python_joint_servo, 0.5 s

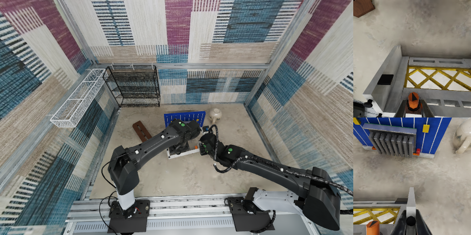R joints 46 76 49 -23 25 26, 291 -101 145, 70 14 -70, 19 -98 0, 10. L joints -50 107 97 -80 -9 -64, 244 55 151, 11 11 -99, 24 -97 -8, 20. Camera -46 56 799, 63 -1 -77, -3 -100 -1
right.servo_j([0.810, 1.324, 0.852, -0.397, 0.434, 0.455])
right.gripper.move(0.010)
left.servo_j([-0.870, 1.870, 1.692, -1.401, -0.160, -1.109])
left.gripper.move(0.020)

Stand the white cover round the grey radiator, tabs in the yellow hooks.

right.gripper.move(0.004)
left.servo_j([-0.867, 1.869, 1.657, -1.366, -0.179, -1.105])
